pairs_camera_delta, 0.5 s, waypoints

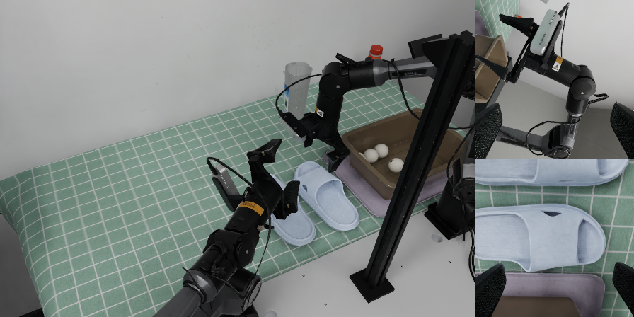R 203 -10 1092, 0 72 70, -47 -62 63, 99. L 91 13 872, 47 -62 63, -40 -79 -47, 99. Camera 872, 0 -72 -69

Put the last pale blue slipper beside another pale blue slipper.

done
